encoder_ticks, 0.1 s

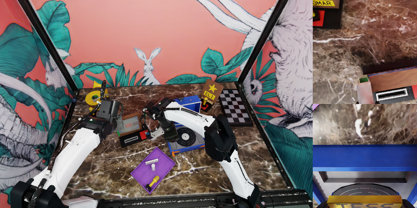R joints 46 131 115 -83 13 -52, 314 -39 73, 5 -26 -96, 99 16 1, 63. L joints -18 76 62 -41 -16 -22, 338 238 179, 60 8 -80, 14 -99 0, 15. Camera -86 54 827, 63 -3 -78, -6 -100 -1
2574,3539,3359,1106,2201,1460,63,1841,2910,2750,1579,1866,1796,15

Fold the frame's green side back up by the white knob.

2575,3524,3346,1135,2188,1485,23,1838,2914,2753,1588,1867,1799,30
